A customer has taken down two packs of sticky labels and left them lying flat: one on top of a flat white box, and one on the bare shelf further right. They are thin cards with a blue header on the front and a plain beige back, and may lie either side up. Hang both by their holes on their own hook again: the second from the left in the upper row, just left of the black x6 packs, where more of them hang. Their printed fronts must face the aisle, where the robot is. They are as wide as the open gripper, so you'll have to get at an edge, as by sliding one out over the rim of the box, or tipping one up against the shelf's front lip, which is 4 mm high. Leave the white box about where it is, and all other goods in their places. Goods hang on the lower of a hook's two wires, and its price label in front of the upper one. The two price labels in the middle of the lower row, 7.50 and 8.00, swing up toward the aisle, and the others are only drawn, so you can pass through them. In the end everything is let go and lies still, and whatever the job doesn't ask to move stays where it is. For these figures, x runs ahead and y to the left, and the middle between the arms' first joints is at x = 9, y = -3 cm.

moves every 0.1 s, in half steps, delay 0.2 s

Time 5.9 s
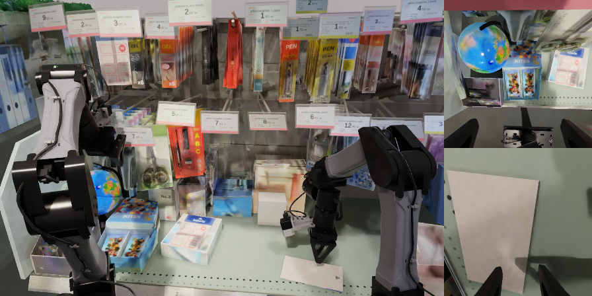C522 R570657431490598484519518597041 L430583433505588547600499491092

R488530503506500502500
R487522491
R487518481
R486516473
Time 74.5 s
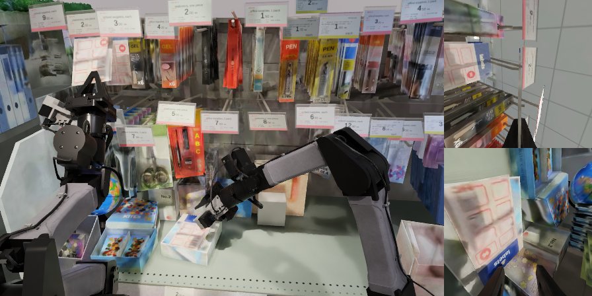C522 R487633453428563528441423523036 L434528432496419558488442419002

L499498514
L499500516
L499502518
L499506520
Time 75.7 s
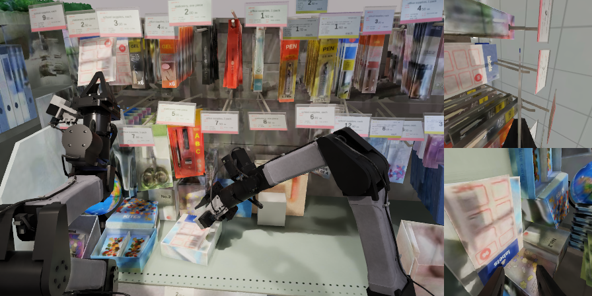C522 R487633453428563528441423523036 L434530440497418557487444418002

L499496514
L499496518
L501496518
L501498520
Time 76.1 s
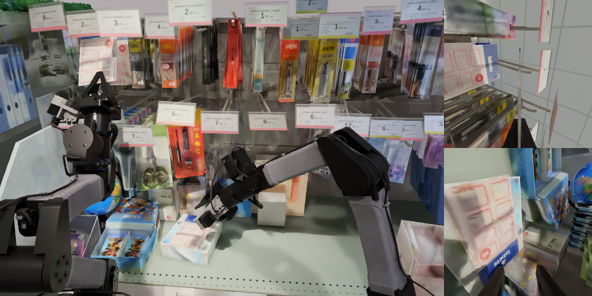C522 R487633453428563528441423523036 L434530441497418557487444418002

L501498518498502500498
L499498518
L501498518
L501498516
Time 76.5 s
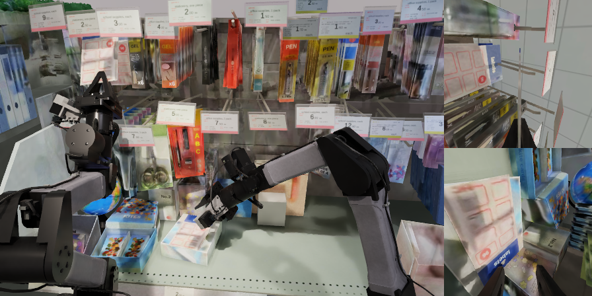C522 R487633453428563528441423523036 L434530443497418557487444418002

L501498512
L501496510
L500496508
L500496508
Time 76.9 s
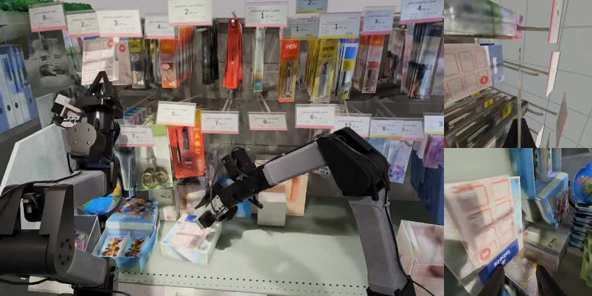C522 R487633453428563528441423523036 L434530444497418557486444418002

L500496508
L500496506
L500498506
hold
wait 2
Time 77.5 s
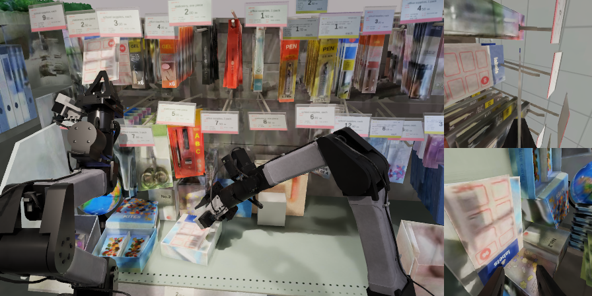C522 R487633453428563528441423523036 L434530445497418558486443419002

hold
hold
hold
L500498498500500500534
L500498498500500500534
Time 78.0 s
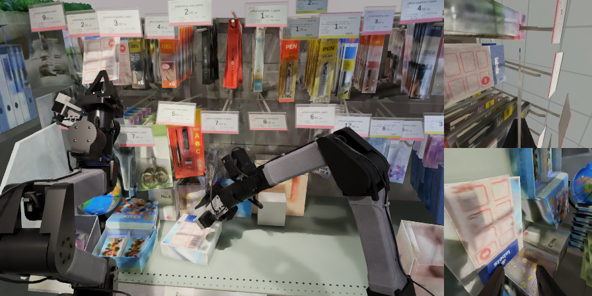C522 R487633453428563528441423523036 L434530445497419558486443419002

L500498498500500498522
L498498496
L498498496
hold
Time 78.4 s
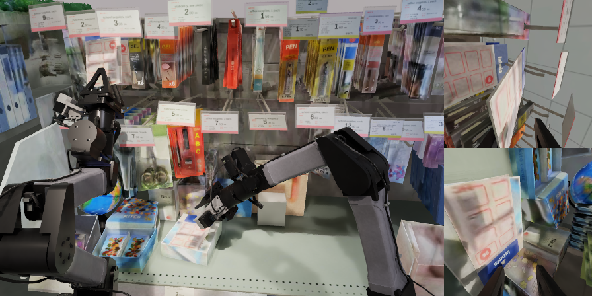C522 R487633453428563528441423523036 L434530446498420560486441420035

L498502494
L495508490
L495522484
L497536476
L498552466
L498558458
L517552447498506498500
L537548438496514498500
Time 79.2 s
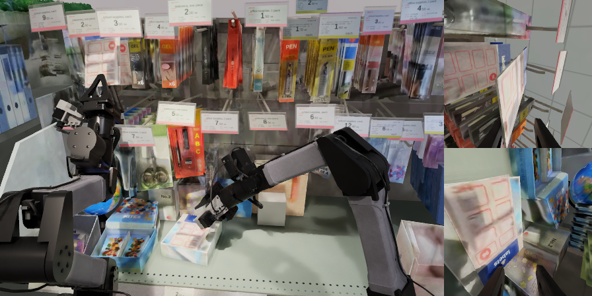C522 R487633453428563528441423523036 L435537442498421561485440421035

L535536450496514498500
L534556470484514501500
L537576490474514503500
L546592493468518506500
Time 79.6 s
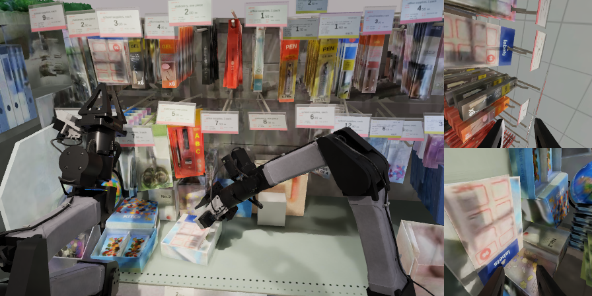C522 R487633453428563528441423523036 L440536429503417555476446419035

R490502503 L550596499464520508500
R480502505 L555602515459522512500
R480502505 L544590526463514514500
R465506512 L548590539461514518500
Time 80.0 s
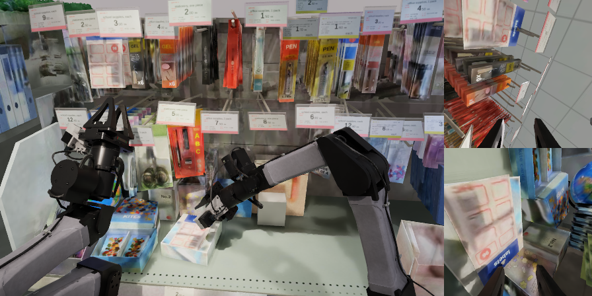C522 R487633453428563528441423523036 L448545423515422561463438431035

R453516511 L559590545459516522500
R435522512 L575588544455524523500
R428526510 L583582543453528523500
R429526512 L580574539453526523500
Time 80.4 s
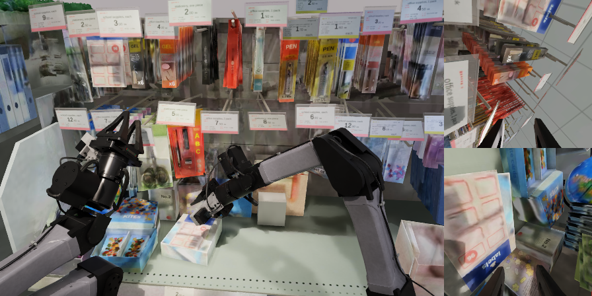C522 R481632456427561529442421521036 L457554427529436571461425448035

R433526512496502496500 L578562538455524523500
R442532509494504494500 L578560528457526522500
R448538507494504494500 L577562520457526522500
R464546502494504492500 L579564508457528522500
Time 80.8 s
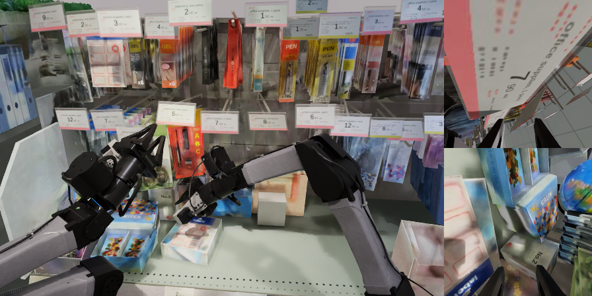C522 R470632459425560529443420520036 L470563432547457577465411472035

R476552497494504492500 L580564497459530522500
R486548495494504492500 L574562492461528522500
R490538497496504494500 L561558488467524520500
R490528497 L551548487473520516500
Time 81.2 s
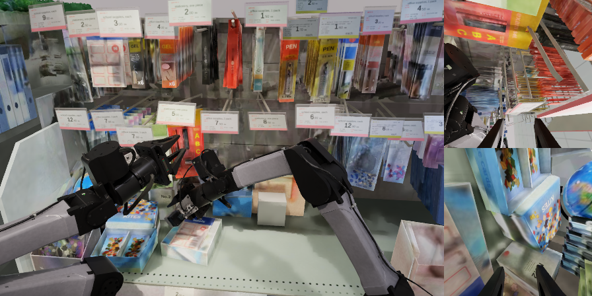C522 R466637460426562528442421521036 L482572433562481576474404497035

R490522499 L533530488482514509500
R490520497 L525522489486512507500
R488520497 L521514487488510507500
R488520497 L523510485490510507500
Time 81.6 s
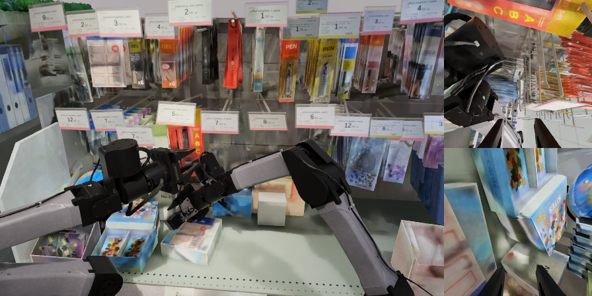C522 R466638460427562528442422521036 L488579432569496572482402511035

R488520497 L523510487492510504500
R490516497 L518508491494506502500
R494506500 L514508493494506502500
R498496504 L516504491496506502500
